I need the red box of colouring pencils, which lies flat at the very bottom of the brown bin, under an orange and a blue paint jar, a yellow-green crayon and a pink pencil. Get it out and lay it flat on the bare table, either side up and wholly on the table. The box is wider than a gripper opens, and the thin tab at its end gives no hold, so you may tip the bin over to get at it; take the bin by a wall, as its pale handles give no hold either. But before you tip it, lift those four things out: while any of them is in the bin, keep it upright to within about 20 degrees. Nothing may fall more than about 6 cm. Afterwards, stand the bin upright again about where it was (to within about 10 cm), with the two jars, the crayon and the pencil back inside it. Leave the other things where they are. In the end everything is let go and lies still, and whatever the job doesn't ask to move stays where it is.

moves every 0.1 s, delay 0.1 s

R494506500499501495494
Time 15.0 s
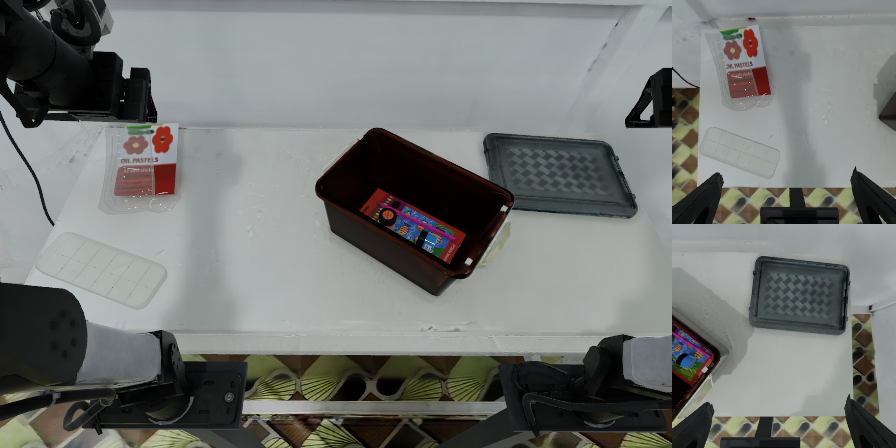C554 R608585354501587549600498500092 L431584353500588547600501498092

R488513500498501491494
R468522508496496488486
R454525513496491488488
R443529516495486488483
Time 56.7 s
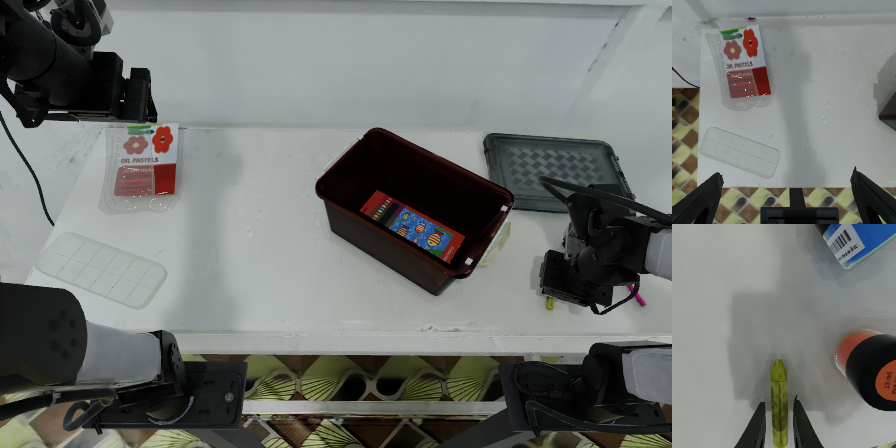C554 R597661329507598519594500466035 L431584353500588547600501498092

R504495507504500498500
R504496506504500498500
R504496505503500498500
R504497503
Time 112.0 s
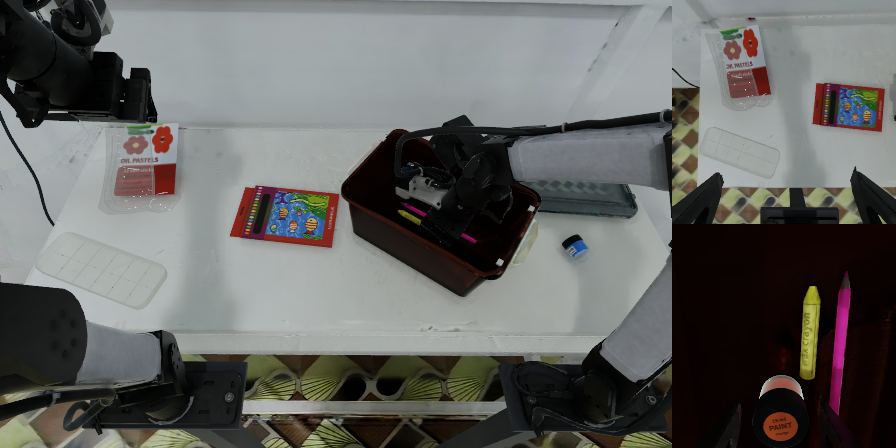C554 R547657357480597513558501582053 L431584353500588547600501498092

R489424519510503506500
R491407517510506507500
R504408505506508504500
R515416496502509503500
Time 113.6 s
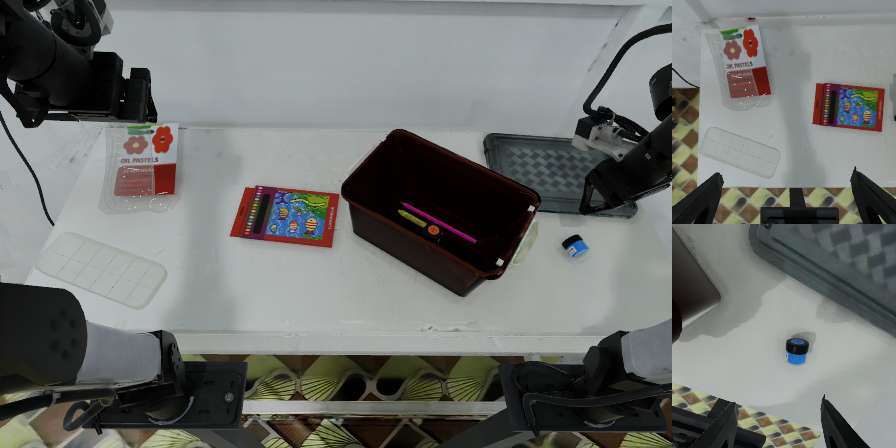C554 R612633353494599511593501537057 L431584353500588547600501498092

R508536499
R504526496
R503515495
R503509497
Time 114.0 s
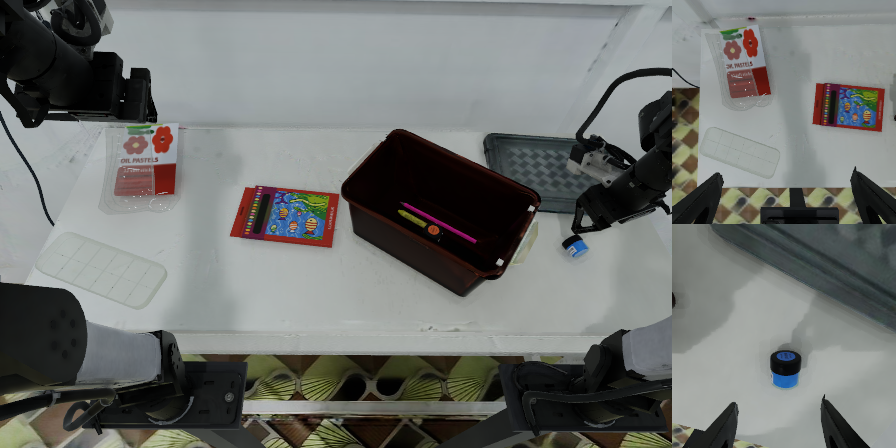C554 R613645353495599512593501536057 L431584353500588547600501498092

R503504497
R504501498
R504500499
R504499499
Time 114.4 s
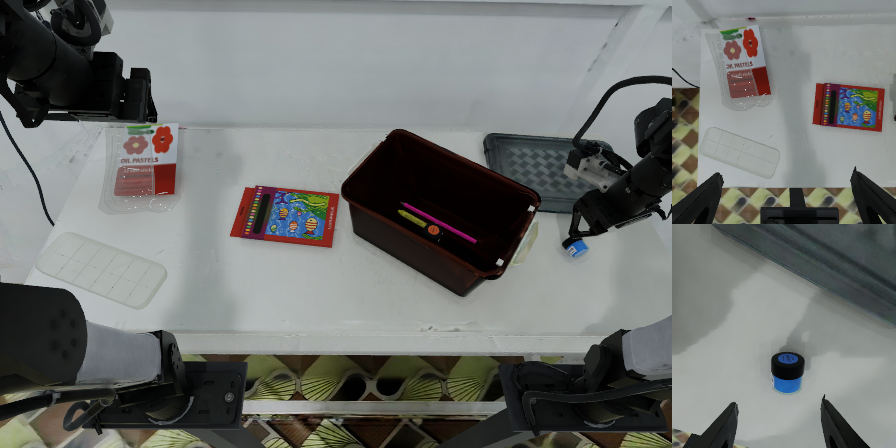C554 R613645352495599511593501536057 L431584353500588547600501498092

R504499499
R504499499
R503499499
hold
hold
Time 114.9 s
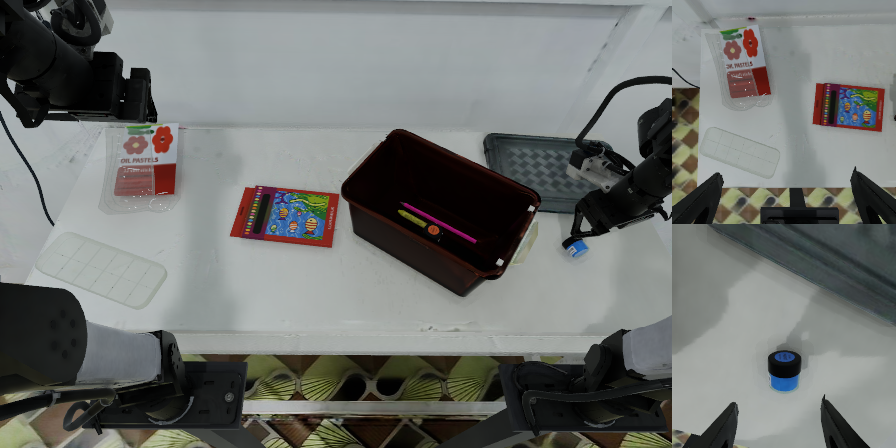C554 R614645352495599511594501534057 L431584353500588547600501498092

hold
hold
R500514500499500500500
R501529499
R500535498
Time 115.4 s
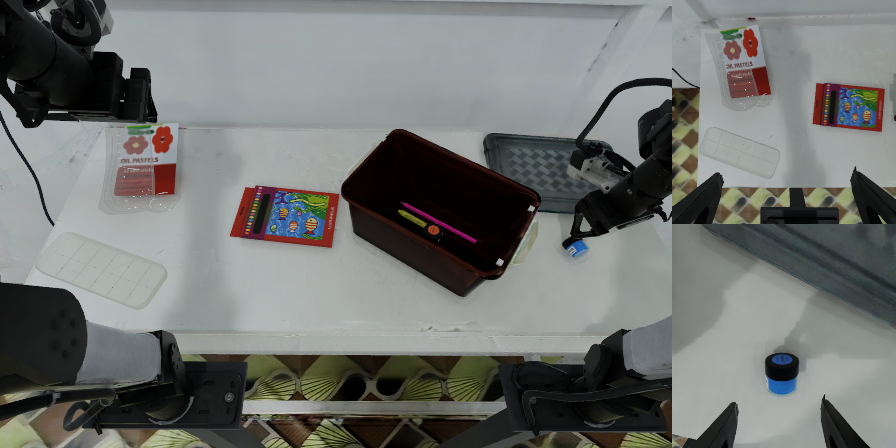C554 R614649353496599513594500534057 L431584353500588547600501498092

R500532497
R500522499
R500516499
R500509498
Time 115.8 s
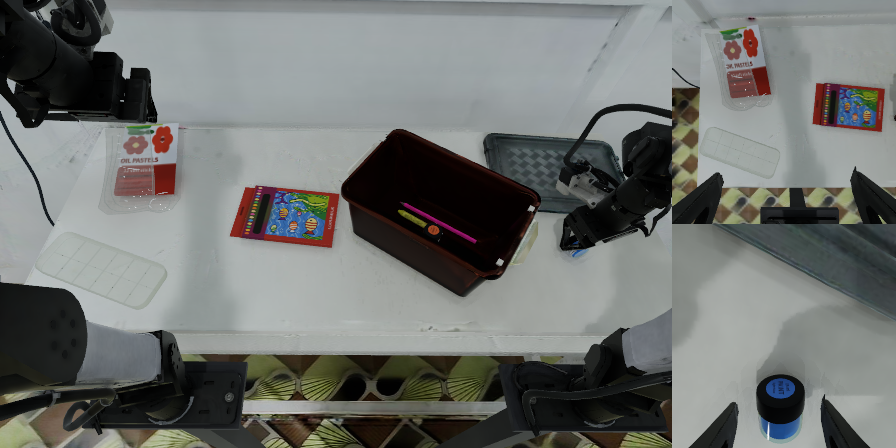C554 R614658352495599511594501534057 L431584353500588547600501498092

R500505498
R500503499500500500461
R500502500500500500461
R500502500500500500482
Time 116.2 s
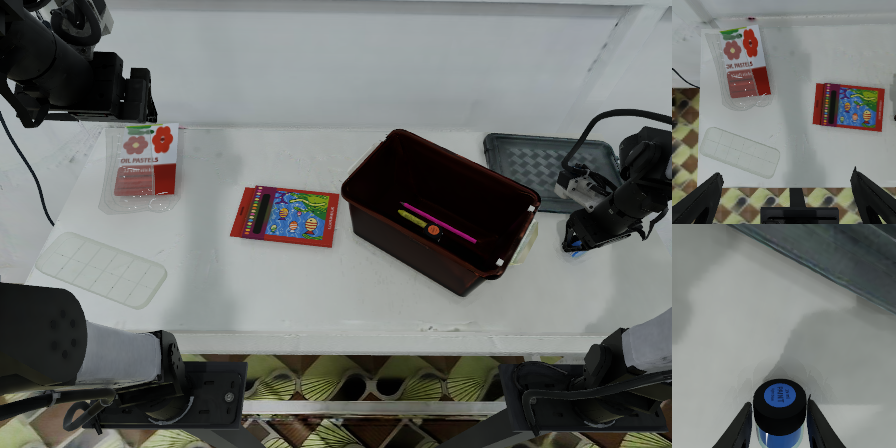C554 R614658352495599511594501534035 L431584353500588547600501498092

R500502500500500500484
R500502499500500500484
R500501499500500500484
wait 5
R503477511506500498490
R506452522512500496490
R501431522513498496490
R497417521513496496490
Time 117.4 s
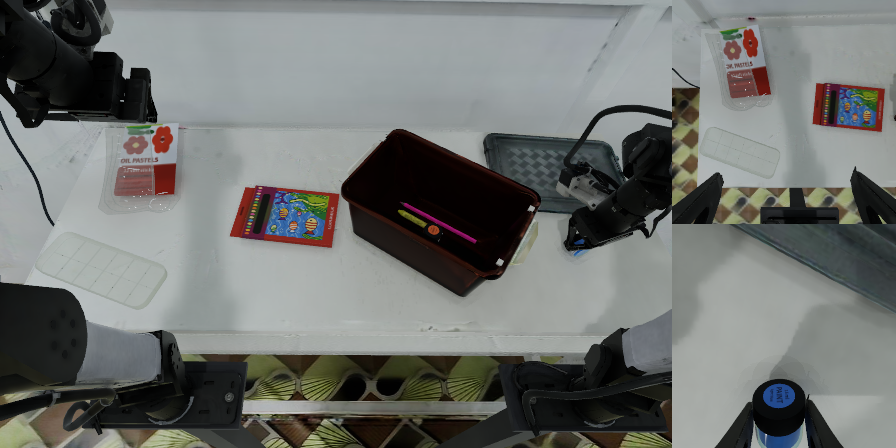C554 R614648354496599515594499534035 L431584353500588547600501498092

R488415512509492497490
R481416506506489498490
R469422503505487498490
R460427501505486498490
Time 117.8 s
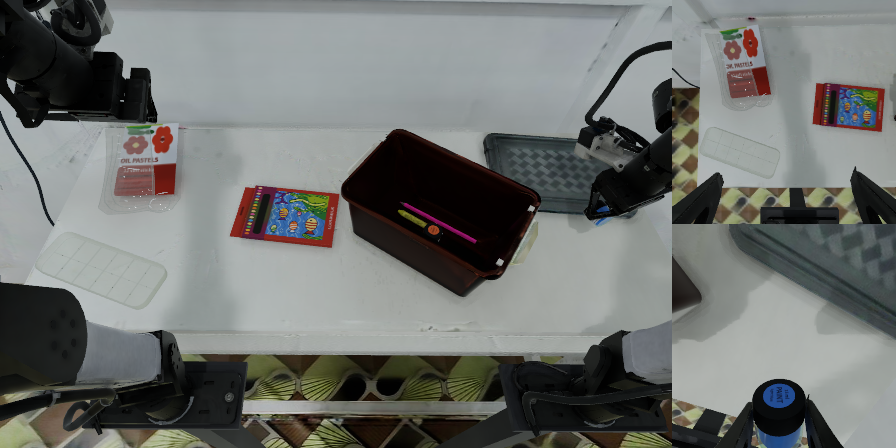C554 R609628353495599513591499542035 L431584353500588547600501498092

R444447501503485499490
R435463503502486500490
R428483501501487500490
R426497498499488500490
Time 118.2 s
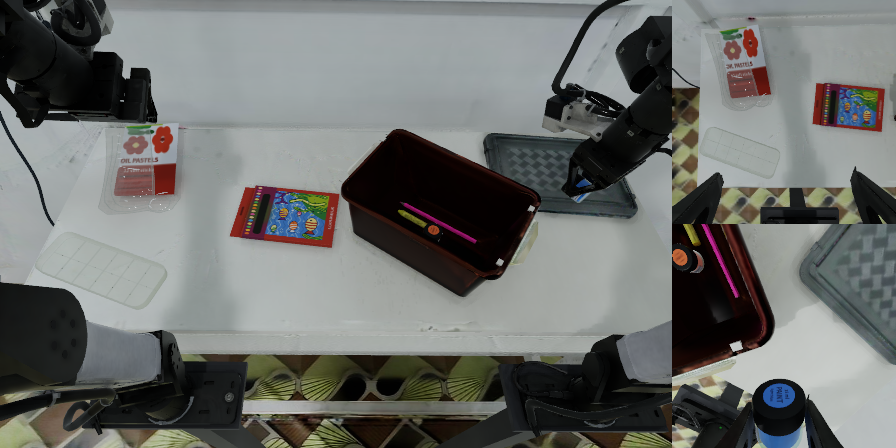C554 R585617352492599509578500563035 L431584353500588547600501498092

R431519493496488499490
R437533491496488499490
R452550491497489499490
R464560493498489499490
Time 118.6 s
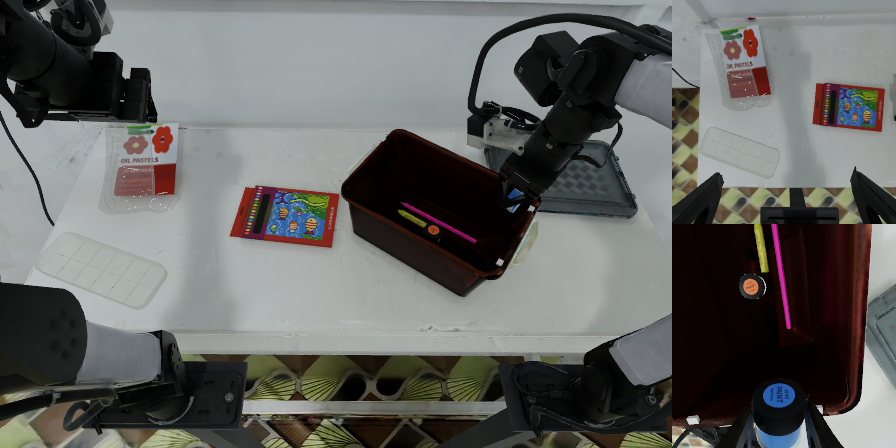C554 R564630351490599506566502576035 L431584353500588547600501498092

R475561496499491499490
R480559498500491499490
R486549497501494500490
R491539496500495499490
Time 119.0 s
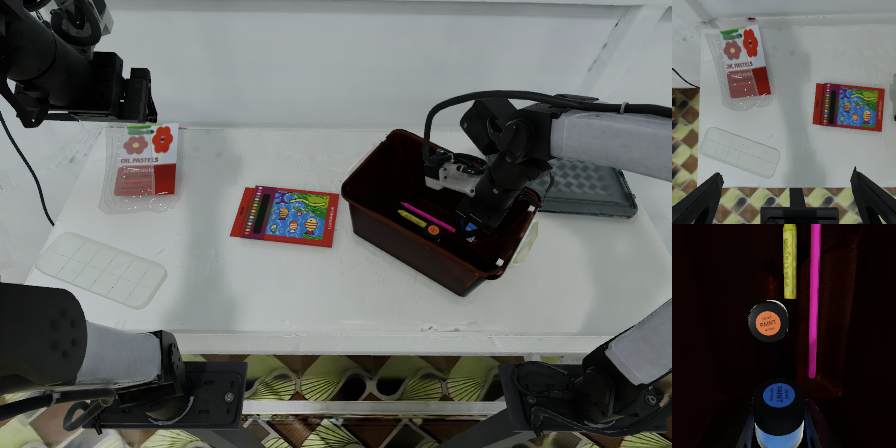C554 R558649352489599507560501580035 L431584353500588547600501498092

R494526495500497499490
R495518497
R496511498
R496508499
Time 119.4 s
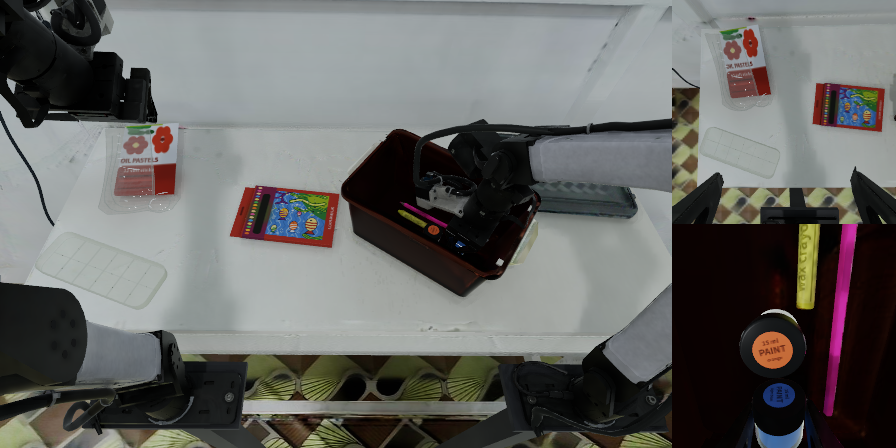C554 R558657351489599507559501581035 L431584353500588547600501498092

R496504499
R496501498
R496500498500498499519
R496500498500498499519
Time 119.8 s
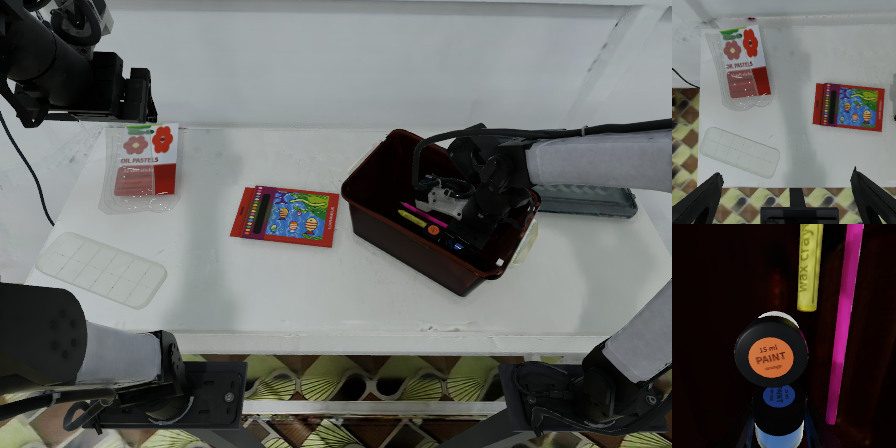C554 R558658351489599507559501581039 L431584353500588547600501498092

R496500498500498499514
R496500499
R498500499
hold
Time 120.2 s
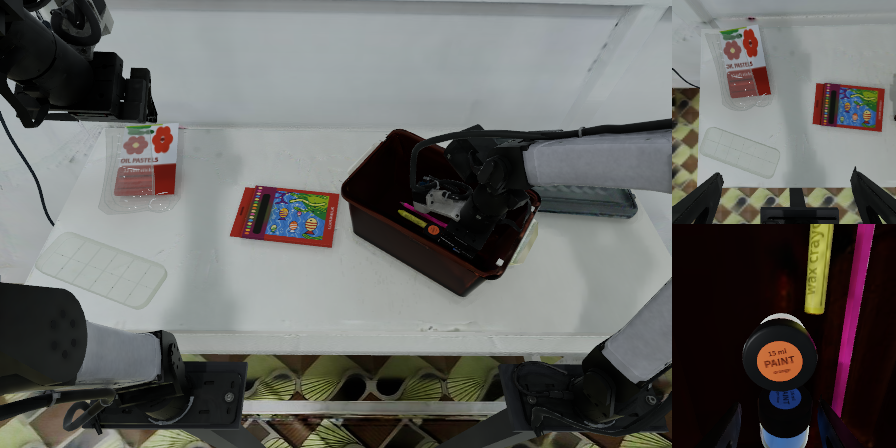C554 R557658350490599506558501581052 L431584353500588547600501498092

hold
R499499501
hold
R499498501
hold
hold
hold
R499499501
R499499502
R499499502
R499499502
R499499502
R499498502
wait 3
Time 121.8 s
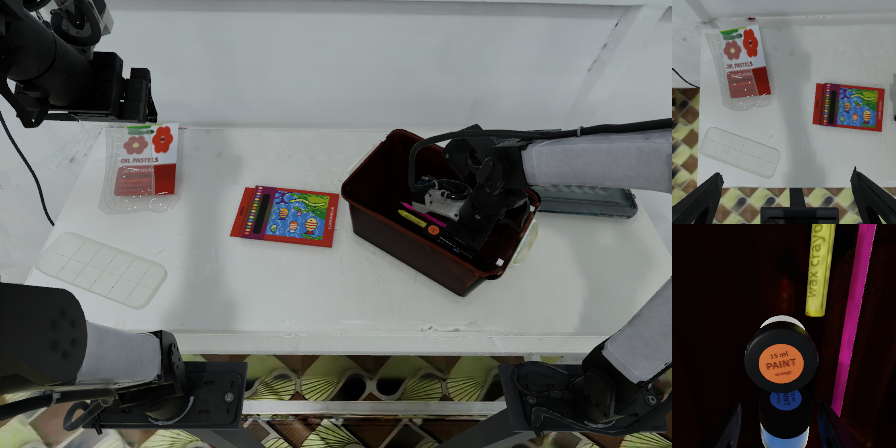C554 R556658350490599507558501582052 L431584353500588547600501498092

hold
R497482505503500502500
R494464510506500504500
R496445509507500504500
R498432505506500504500
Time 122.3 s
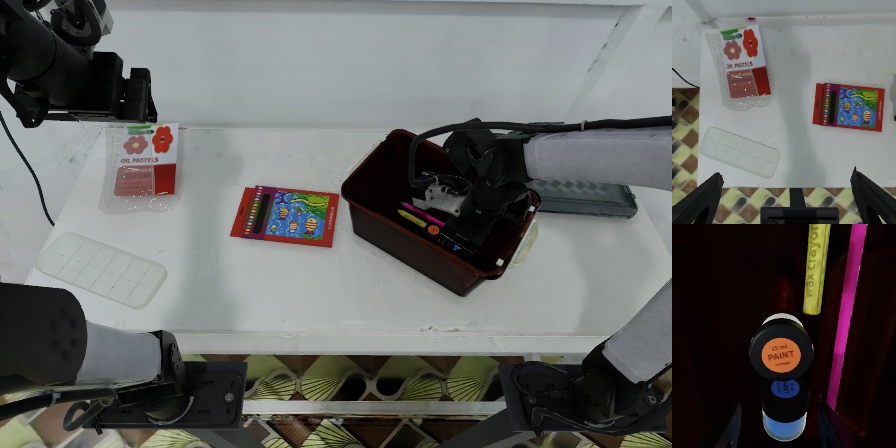C554 R556651351490599506557501582052 L431584353500588547600501498092

R501425500506500503500
R503425498505501503500
R505428494504501503500
R506431492503501502500
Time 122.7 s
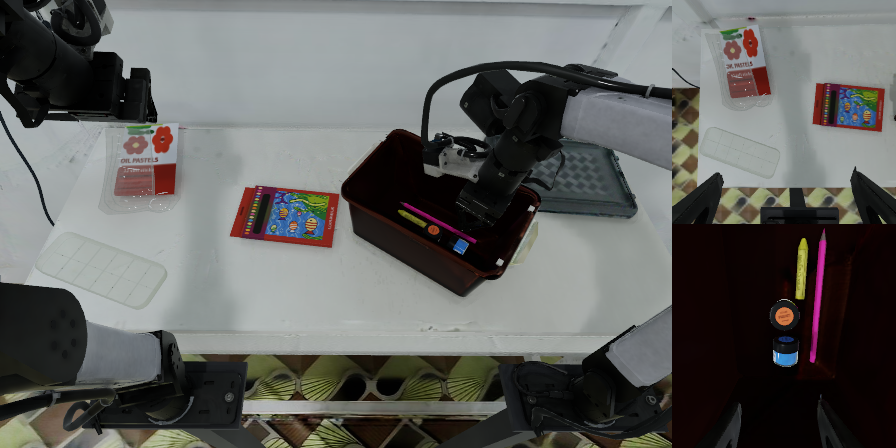C554 R557627349490599506557501582052 L431584353500588547600501498092

R505445493503501502500
R504457495503501502500
R504472496502501501500
R503480497
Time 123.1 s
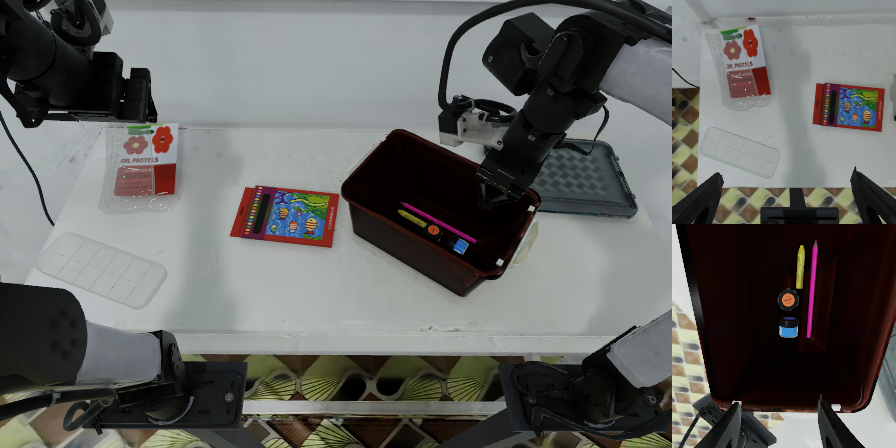C554 R559612346490599505557501582052 L431584353500588547600501498092

R502489499
R501493500
R502496499
R502496500
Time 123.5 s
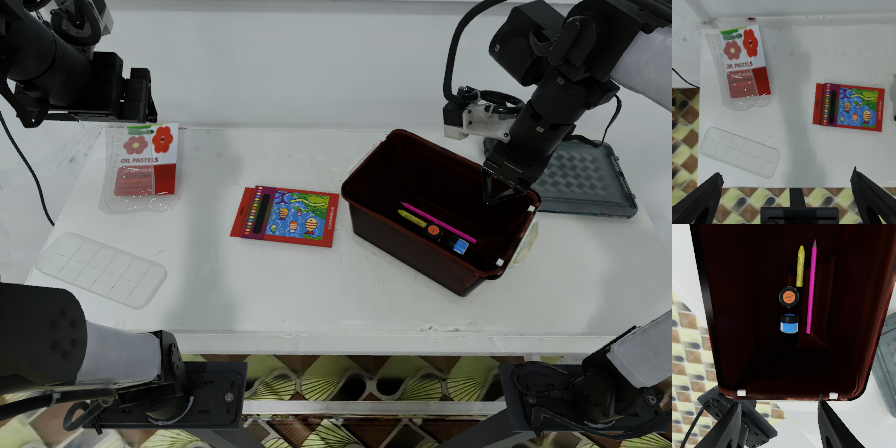C554 R559610346490599506557501582052 L431584353500588547600501498092

R502497499
R501497499
R501497499
R501497499
R501497499
R501498499
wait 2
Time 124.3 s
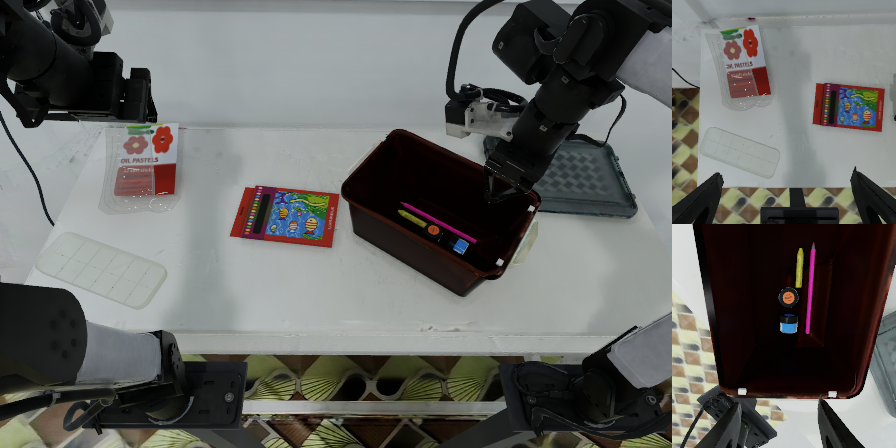C554 R559609346489599507557500582052 L431584353500588547600501498092

hold
hold
hold
hold
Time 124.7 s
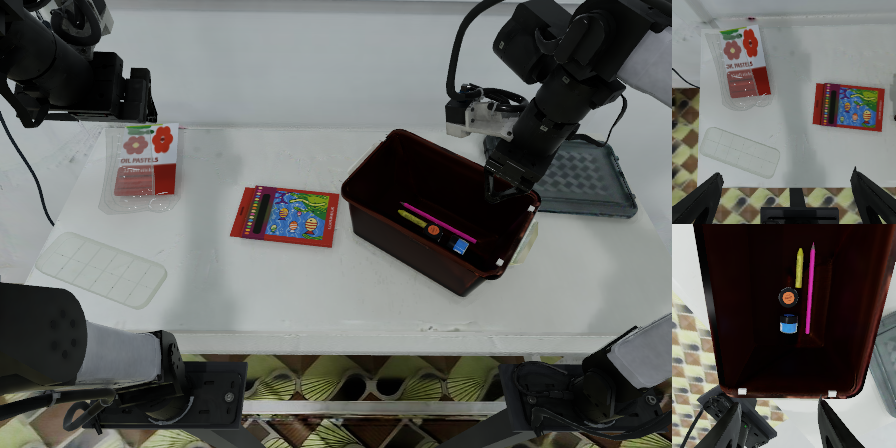C554 R559609346489599507557500582052 L431584353500588547600501498092

hold
hold
hold
hold
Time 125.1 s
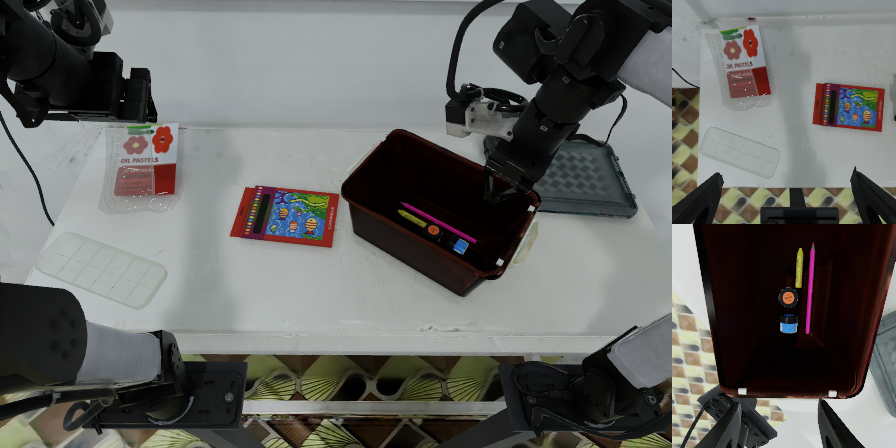C554 R559609346489599507557500582052 L431584353500588547600501498092

hold
hold
hold
hold
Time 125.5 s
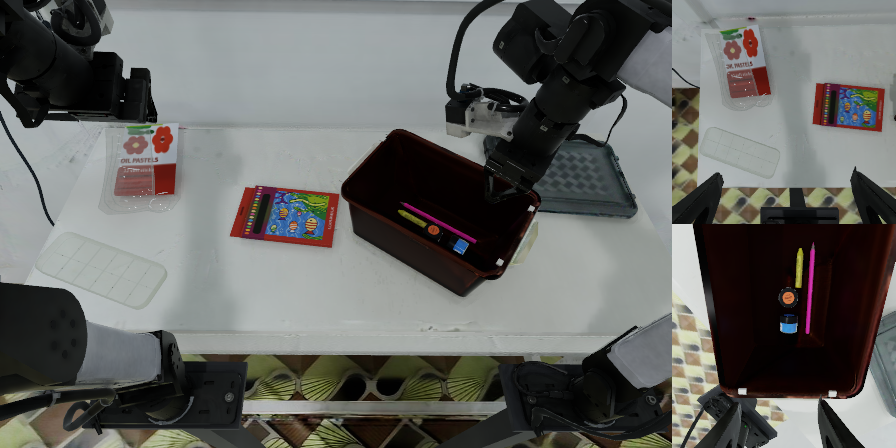C554 R559609346489599507557500582052 L431584353500588547600501498092

done
